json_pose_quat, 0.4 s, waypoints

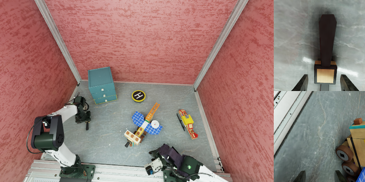R 90 -135 86, 27 59 -76, 71 41 57, 44. L 323 353 28, 15 4 -99, 30 -95 1, 49. Camera -78 -48 896, 63 3 -77, 6 -100 1
{"right": {"position": [0.090, -0.135, 0.086], "rotation": [0.012, -0.421, -0.838, -0.346], "gripper": 0.044}, "left": {"position": [0.323, 0.353, 0.028], "rotation": [0.009, -0.985, -0.151, -0.079], "gripper": 0.049}}

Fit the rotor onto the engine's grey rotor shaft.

{"left": {"position": [0.325, 0.353, 0.016], "rotation": [0.009, -0.986, -0.143, -0.081], "gripper": 0.050}}
